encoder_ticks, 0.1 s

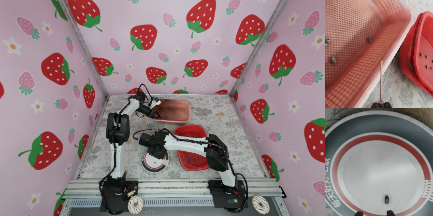R joints 69 119 99 -60 4 91, 167 104 73, 11 13 -98, -37 -91 -17, 22. L joints -12 127 105 -59 53 28, 420 84 114, -7 -80 -59, -66 -41 63, 4. Camera -124 63 878, 63 0 -77, -1 -100 0
2834,3407,3173,1365,2091,3085,22,1916,3495,3245,1376,2649,2363,4

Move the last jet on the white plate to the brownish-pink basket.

2874,3487,3278,1252,2057,3128,22,1916,3489,3244,1377,2650,2370,0
